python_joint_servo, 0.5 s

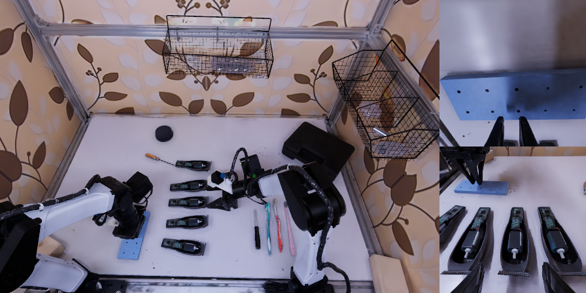R joints 21 109 49 4 -59 -50, 291 -32 58, -5 91 -41, 100 4 -2, 59. L joints -30 81 44 -55 1 -112, 172 202 37, -5 1 -100, 99 -14 -5, 13. Camera -146 -72 862, 64 1 -77, 1 -100 0
right.servo_j([0.372, 1.906, 0.860, 0.076, -1.026, -0.878])
right.gripper.move(0.059)
left.servo_j([-0.528, 1.414, 0.760, -0.967, 0.017, -1.960])
left.gripper.move(0.013)

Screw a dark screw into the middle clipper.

right.servo_j([0.380, 1.915, 0.863, 0.092, -1.020, -0.872])
right.gripper.move(0.060)
left.servo_j([-0.526, 1.412, 0.754, -0.935, -0.001, -2.035])
